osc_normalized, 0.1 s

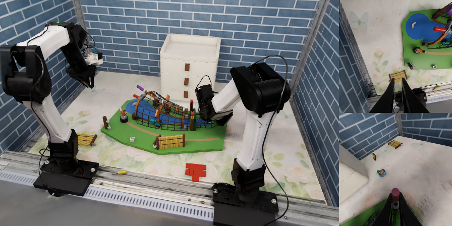R 363 -237 88, 76 -44 -48, -60 -77 -24, 12. L 272 326 209, 24 -7 -97, -27 -96 1, 16. Camera -467 -153 704, 77 15 -62, 20 -98 0

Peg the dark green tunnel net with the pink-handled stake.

[-0.001, 0.002, -0.012, 0.010, 0.000, 0.003, 1.00, 0.000, 0.000, 0.000, 0.000, 0.000, 0.000, 0.67]
